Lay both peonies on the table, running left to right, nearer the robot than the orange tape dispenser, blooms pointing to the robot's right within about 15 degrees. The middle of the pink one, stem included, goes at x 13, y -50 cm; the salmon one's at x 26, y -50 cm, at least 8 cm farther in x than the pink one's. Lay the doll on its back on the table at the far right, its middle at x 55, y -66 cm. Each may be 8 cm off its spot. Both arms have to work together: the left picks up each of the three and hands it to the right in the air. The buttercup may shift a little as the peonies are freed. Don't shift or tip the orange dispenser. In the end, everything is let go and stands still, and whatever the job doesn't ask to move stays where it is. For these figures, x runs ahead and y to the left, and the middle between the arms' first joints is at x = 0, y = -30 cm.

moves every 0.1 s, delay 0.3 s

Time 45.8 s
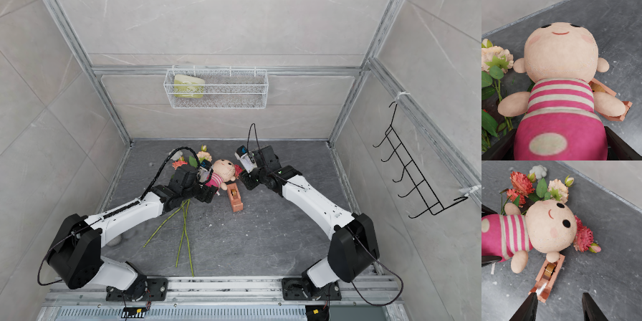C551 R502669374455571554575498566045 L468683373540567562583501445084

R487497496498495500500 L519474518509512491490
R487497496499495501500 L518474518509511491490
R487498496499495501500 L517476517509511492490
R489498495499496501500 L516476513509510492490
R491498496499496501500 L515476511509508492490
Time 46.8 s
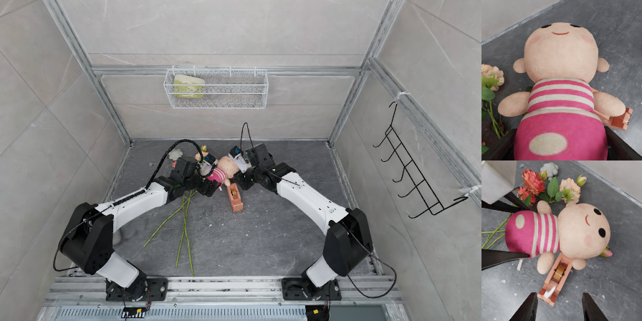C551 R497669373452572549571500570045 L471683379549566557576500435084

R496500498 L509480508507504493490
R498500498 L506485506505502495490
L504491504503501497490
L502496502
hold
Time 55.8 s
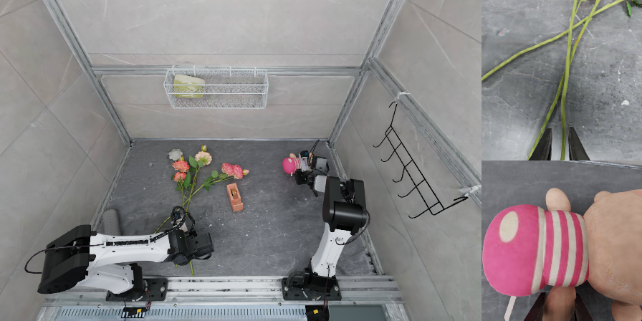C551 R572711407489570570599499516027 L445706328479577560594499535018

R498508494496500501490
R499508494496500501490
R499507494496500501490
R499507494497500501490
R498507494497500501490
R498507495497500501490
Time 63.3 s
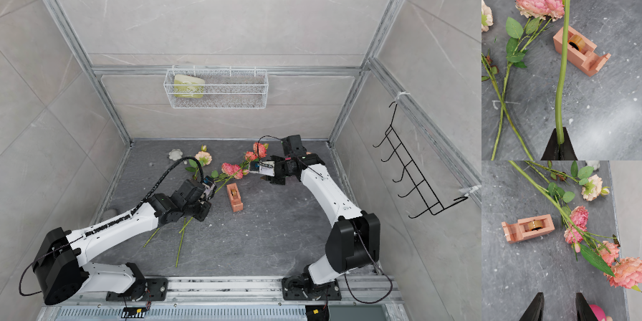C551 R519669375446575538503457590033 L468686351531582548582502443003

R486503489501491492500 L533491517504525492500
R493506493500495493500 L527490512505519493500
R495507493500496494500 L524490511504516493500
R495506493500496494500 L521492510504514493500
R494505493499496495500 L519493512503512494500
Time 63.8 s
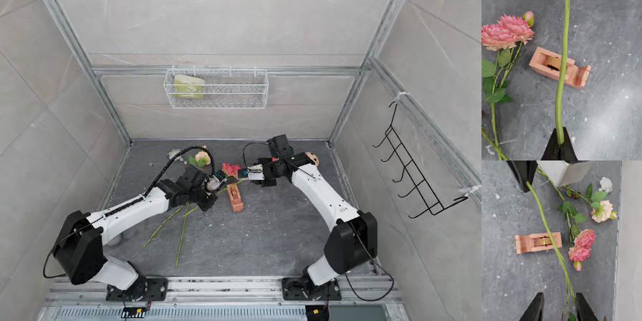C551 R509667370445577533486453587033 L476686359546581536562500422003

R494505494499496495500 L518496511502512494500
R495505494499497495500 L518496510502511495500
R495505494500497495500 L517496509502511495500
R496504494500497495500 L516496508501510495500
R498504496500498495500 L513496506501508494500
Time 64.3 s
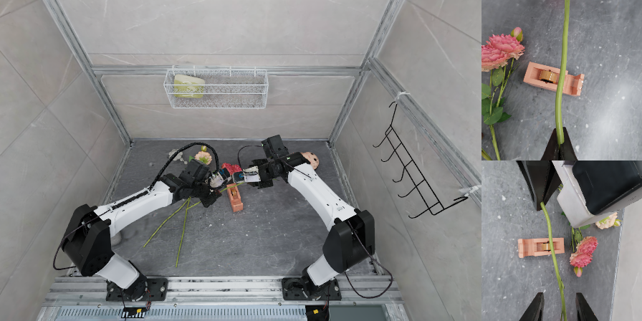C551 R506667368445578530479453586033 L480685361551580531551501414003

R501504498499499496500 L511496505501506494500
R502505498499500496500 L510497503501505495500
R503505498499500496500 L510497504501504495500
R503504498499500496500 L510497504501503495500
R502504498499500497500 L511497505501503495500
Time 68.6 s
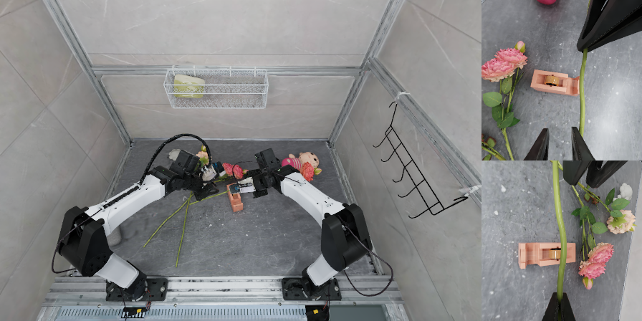C551 R503683366446579529475452584005 L474678365557577529545500411024

R530522491504516498500 L482539524501498510500
R528524492504516498500 L483539524502498509500
R525528496504516498500 L483539525502497509500
R521529500504516499500 L483538526502497509500
R518529502504516499500 L483536525502497508500
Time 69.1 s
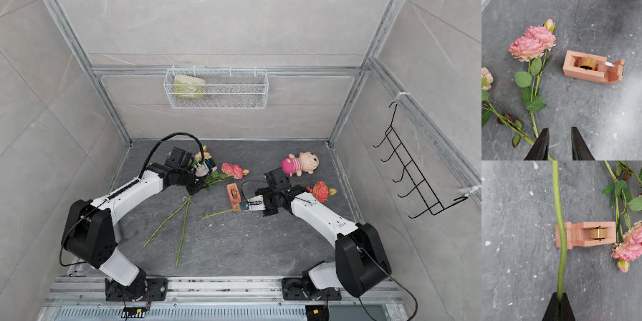C551 R515694353454583531481457588004 L464686375547581535551508414024

R513519506505514500500 L487528518502499506500
R508513510506510500500 L489523515502499506500
R505509513506508501500 L491521513501500505500
R505510511505506501500 L491523511500499505500
R505512508503505500500 L491522510500499505500
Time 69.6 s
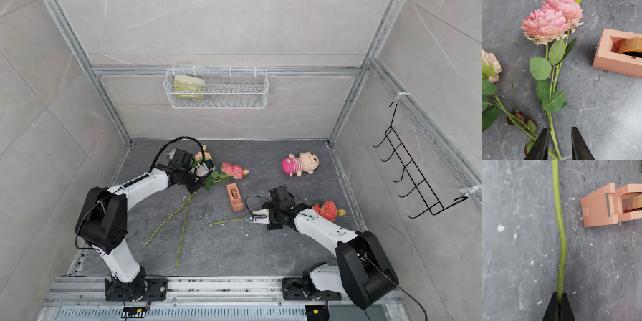C551 R522707348461585536492458590004 L459697384538583540555514418024

R505512507502505500500 L492517509500500504500
R505512507502505499500 L494514507500500503500
R505511507502505499500 L494514507500500503500
R505511506502504499500 L494514507500500503500
R505510506501504499500 L495514507500500503500
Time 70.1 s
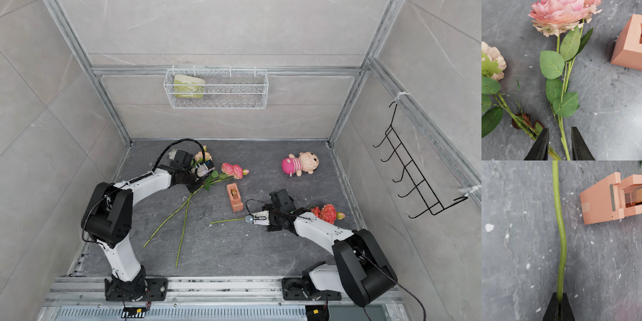C551 R522711349461583540494455589004 L456702388534584542556518419024

R506509506501504499500 L495513505499500503500
R505507506501504499500 L496510504
R505506505501504499500 L497508502
R505505504501504499500 L498506502
R506504504501504499500 L498505502
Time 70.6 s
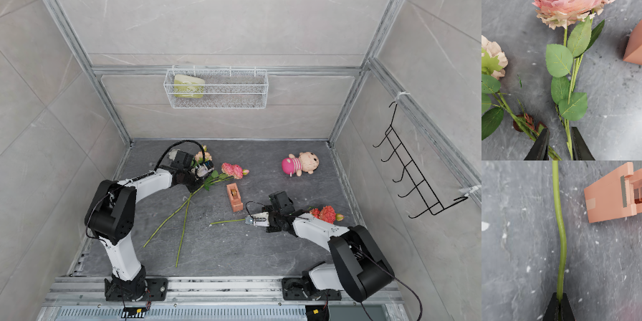C551 R522713349461583540495454589004 L455705390532585543557519420024

R506504504500504499500 L498505502
R506504504500504499500 L498505502
R504504503500503499500 L499503501
R504503503
R503502501
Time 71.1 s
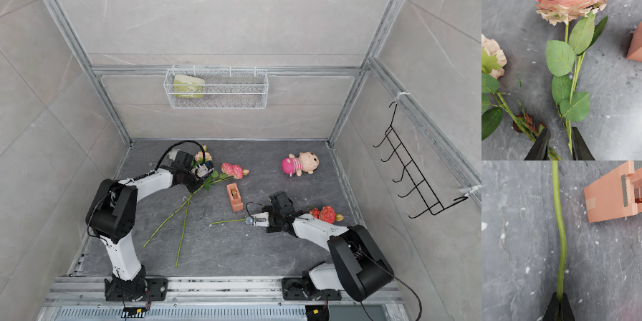C551 R522714349461582541495454588004 L455706391531585543556520420024

R502501501
R501501500
hold
hold
hold
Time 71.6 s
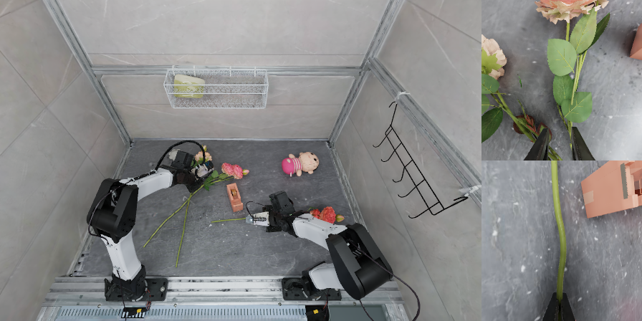C551 R523714350462582542497453588004 L454706391531585542556520420024

hold
R500500499500500500524 L499511499
R500499499500500500524 L498521499
R500499499500500500514 L498529499
L497533498
R503487495 L498529498
R506476491 L499522499
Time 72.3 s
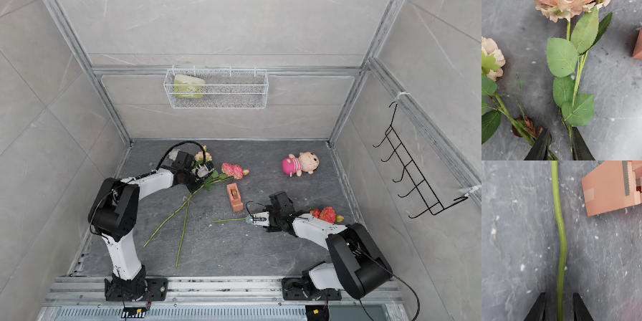C551 R524715350463583542497453588027 L454709392531585542556520420024

R507466490500493504500 L499515500502500499493
R505461492500486508500 L499512499502500499493
R501461492499479511500 L499509498501500500484
R495462489498474512500 L499507497500500500487
R491460486498472513500 L499504497500500500495
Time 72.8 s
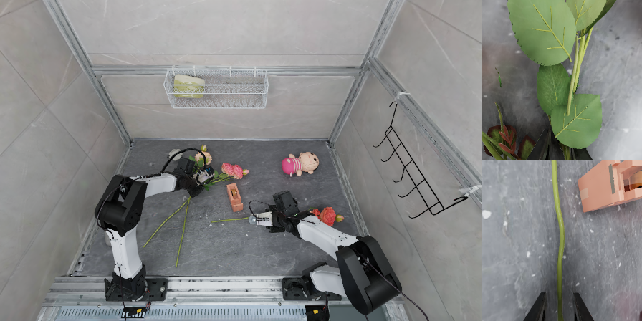C551 R527709349462582543498453588028 L454717391530586542556520420020

R489458485499471514500 L498502496
R489470486499477512500 L498501496
R489484486498483508500 L498500496
R490493487498489506500 L506499500499500500506
R492493491499493504500 L514498505
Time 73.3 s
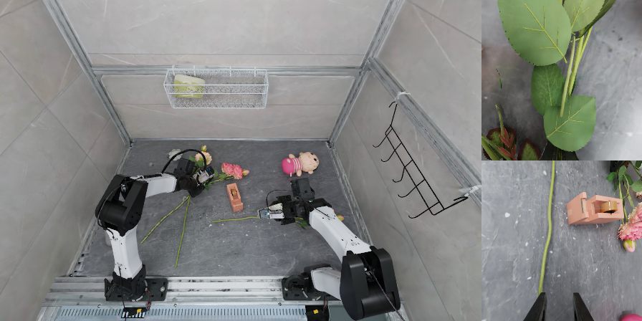C551 R529695349444577532484452586028 L454718392531585543556520420005

R493492495500495504500 L523497510
R494492497500496503500 L529498513
R495492499501497503500 L532500512
R496494501 L531502511
R498497500 L525503510
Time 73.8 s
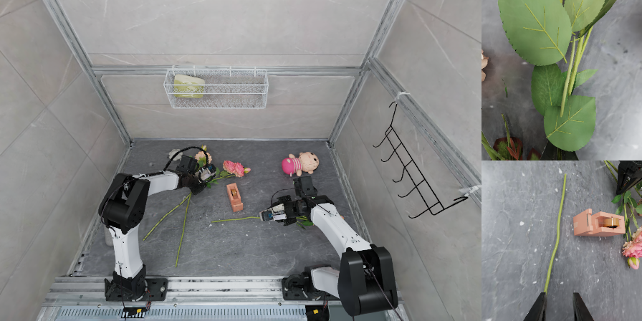C551 R528694346439575525478454586028 L457717395530585543556521420005

L521504507
L512503503498498500521
L506502499499498500521
L503502497499498500513
L502502497
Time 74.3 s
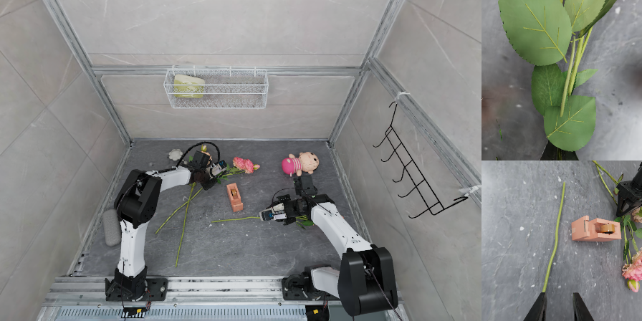C551 R527692346436573524477453585028 L468717401531585543555521419008

L494499487498494494500
L486496477497489489500
L478494468497485485500
L476490465497484482500
L484489479500488485500
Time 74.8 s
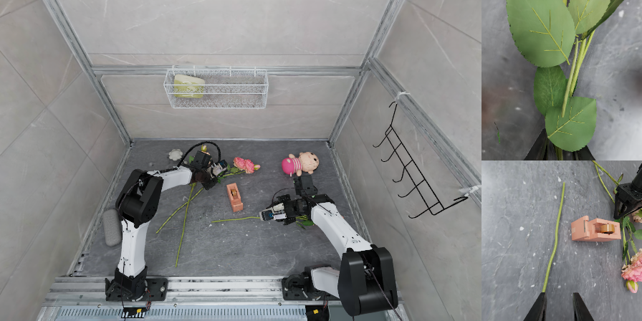C551 R527692346436573524477453585028 L468718400530585544558520421025

L488489485501489485500
L491489488502490486500
L490489485502491486500
L492489488502492488500
L497494494502495490500
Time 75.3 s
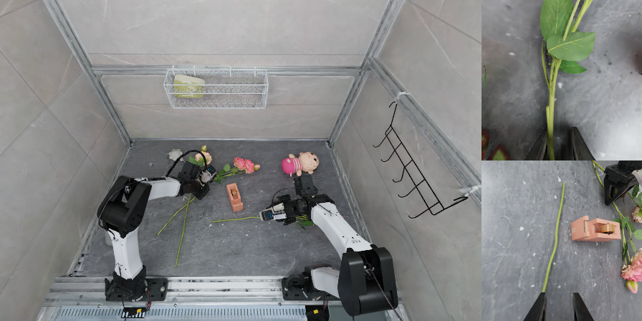C551 R527692346436573524477453585028 L459719389534583545572508431025

L501498499503498493500
L502500500502499495500
L502503499502500496500
L501503498501500496493
L501504496500500497493
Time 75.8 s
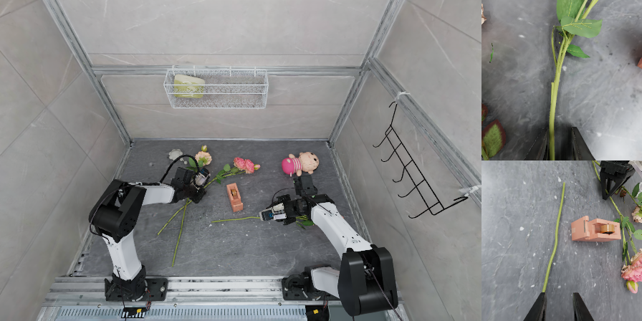C551 R527692346436573524477453585028 L456718386537579548578502437025

L500504496499500497495
L500504496
L500504496
L500504496
L500503496499500498487
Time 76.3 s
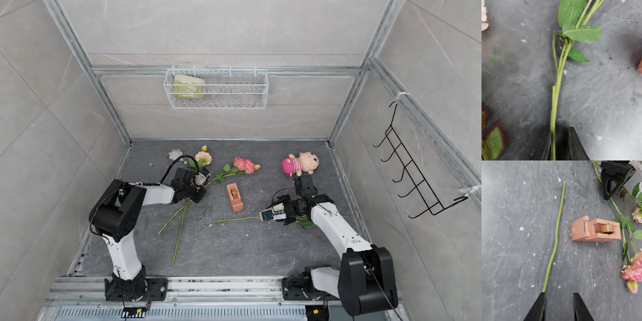C551 R527692346436573524477453585028 L457718386538578550578502438018

L500502497500500499487
L500502497499500500495
L500501497
L500498496
L500495496
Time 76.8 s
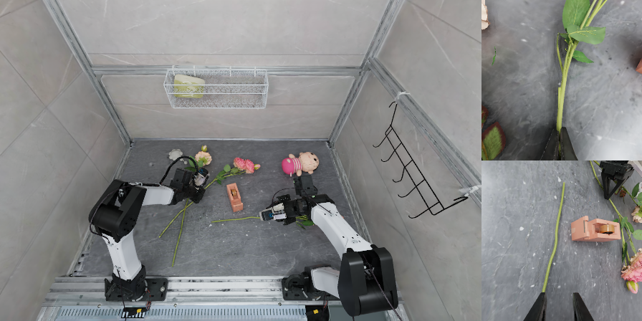C551 R527692346436573524477452585028 L457718386540576551578500438004

L500494497
L500494497
L500494497
L500494497
L500494497
L500494498
L501494500
L501495502
L501495504
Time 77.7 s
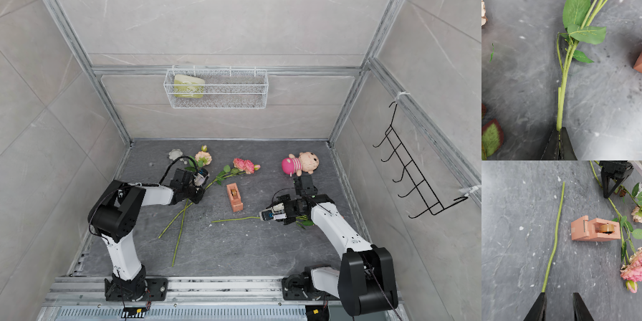C551 R527692346436573524477452585028 L456718385540578549578499438003

L500495505
L501495505
L501495505
L501496505
L500496505
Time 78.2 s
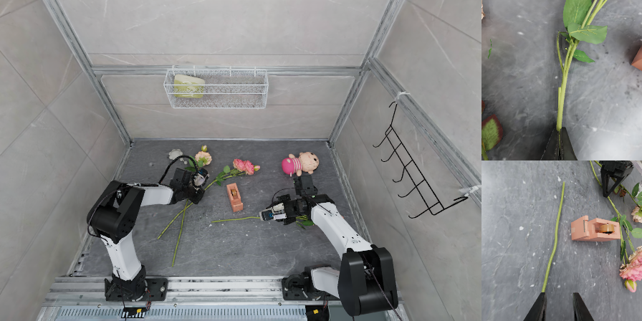C551 R527692346436573524477452585028 L456718384539579548578498438003

L503495508503499499500
L506495512504497498500
L513495521504493497500
L518497529504490496500
L524502536503487497500
L523509538500485498500
L520510536499483499500
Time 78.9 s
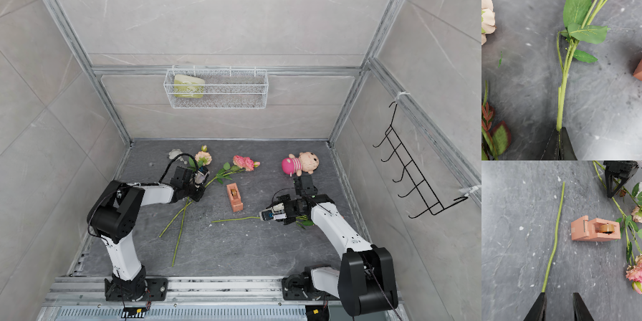C551 R527692346436573524477452585028 L458715388539576552580500440003

L517510534498482499500
L511501525497484500500
L507493518496487501500
R498495502499500500505 L501483508495491501500
R496489503499500501505 L498477502495494502500
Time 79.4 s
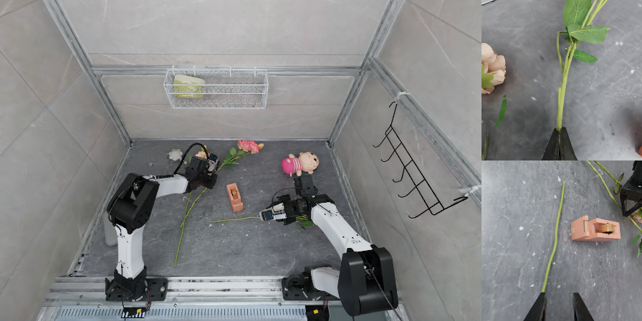C551 R527692346436573524477452585028 L469711404533572561588500453003

R495487504 L495480496495496502500
R492484504497500501500 L497471488496500502500
R490481504496500501500 L501458484499503501500
R486477507495500501500 L507454473500511500500
R485478509494500501500 L513455463501517500500
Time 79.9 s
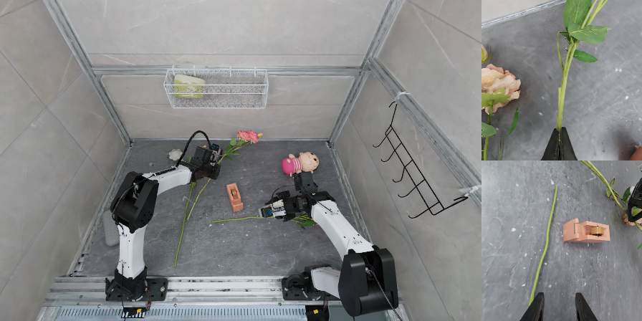C551 R525687348436572526477449583032 L471702408528574561591499459003

R483483510493500500500 L516470456500522500500
R482488511493501500500 L517486451498525501500
R486495508493501499500 L514503458495521502500
R485498511494502500500 L514512457495522502500
R482499515494502500500 L515513454496523501500
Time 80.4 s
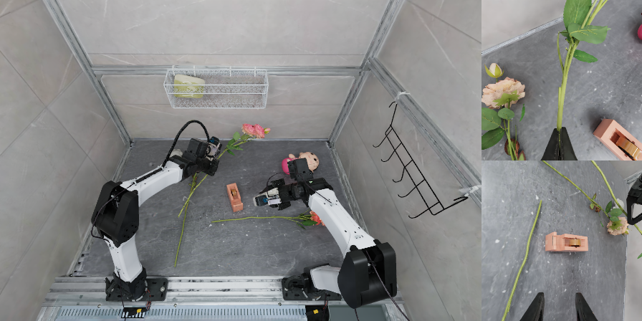C551 R519675353433570525476447581032 L473682398536571560585501448003

R485501513495502500500 L513512460497520501500
R483502516496501500500 L515506461498520500500
R484504516496501500500 L515505465499520499500
R482504517497501500500 L513508463498519499500
R488505513497502500500 L510508471498515499500
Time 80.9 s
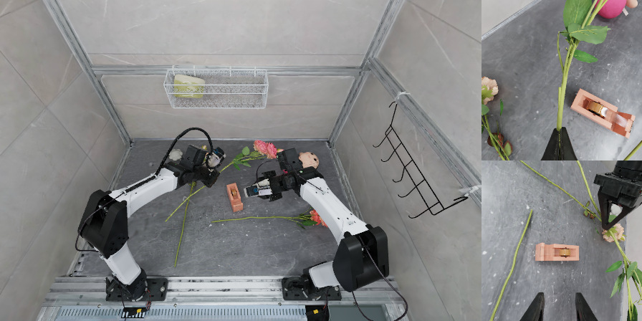C551 R511672358433570523475450583032 L477683384548574548570501429003

R491505511 L509507475498513499500
R492504511 L508507477498512499500
R491505511 L508508477497511499500
R491506510498501500500 L508508478497510500500
R493507509 L507508480497509499500
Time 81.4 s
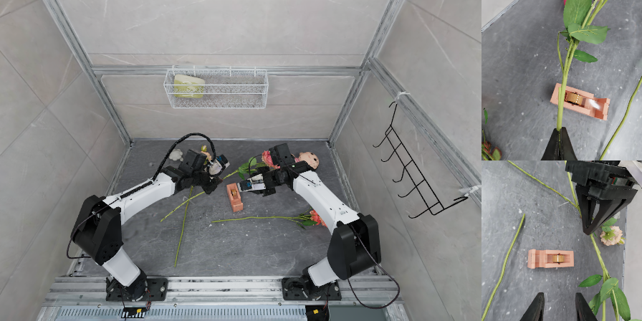C551 R506671362432571521475451583032 L480682375555573540557502418003

R493506509 L505508481497509499500
R494506509 L505508481497508499500
R493506509 L505507481497508499500
R494506508 L505508483497507499500
R496506506 L504508485497506499500
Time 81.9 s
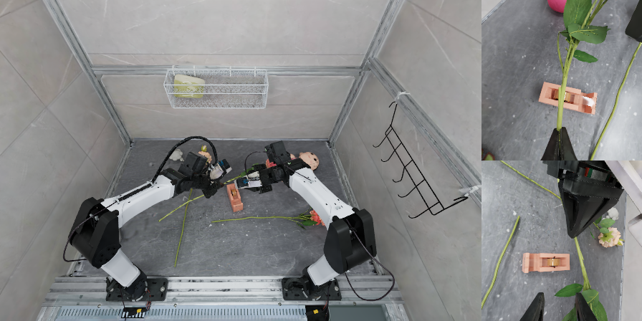C551 R503671365432570521475451584032 L482682370558573535550502413003

R498506504 L503508489497505500500
R499506504 L502508490497504500500
R499506504 L503507491497504499500
R499506504 L503506491497503499500
R499506503 L502506492497503499500
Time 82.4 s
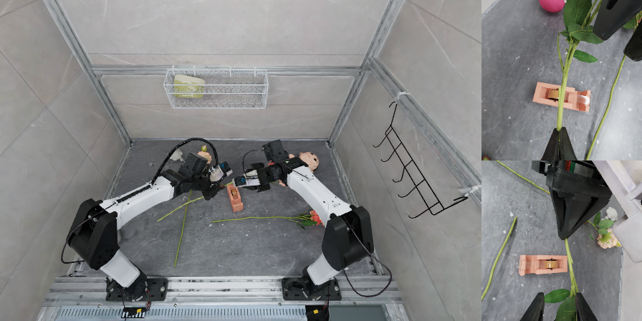C551 R502671366432570521475451584032 L483682368560573532546502411003

R499504502 L502505495
L501502498
hold
hold
hold
